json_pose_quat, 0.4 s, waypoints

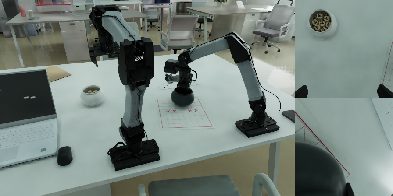R 333 -87 73, 34 -35 -88, 63 -61 48, 9. L 282 353 305, 45 -2 -89, 0 -100 3, 95. Camera -555 434 631, 81 -26 -53, -30 -95 1
{"right": {"position": [0.333, -0.087, 0.073], "rotation": [0.232, 0.892, 0.377, 0.090], "gripper": 0.009}, "left": {"position": [0.282, 0.353, 0.305], "rotation": [0.014, 0.973, 0.006, 0.229], "gripper": 0.095}}

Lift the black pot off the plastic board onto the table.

{"right": {"position": [0.342, -0.148, 0.114], "rotation": [0.228, 0.894, 0.375, 0.091], "gripper": 0.000}}
